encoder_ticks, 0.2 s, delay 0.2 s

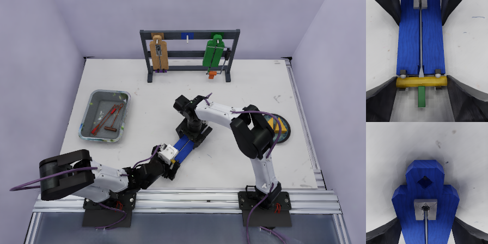R joints 44 119 85 -55 2 83, 250 -9 15, 1 -1 -100, -63 -78 0, 72. L joints -70 77 7 41 -29 -14, 160 63 25, 70 -56 -45, -62 -78 0, 72. Camera -148 8 966, 46 1 -89, 0 -100 -1
2554,3405,3018,1419,2068,2996,72,1255,2928,2126,2517,1721,1891,72

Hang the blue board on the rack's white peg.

2554,3405,3018,1419,2068,2996,31,1260,2949,2127,2529,1730,1895,86
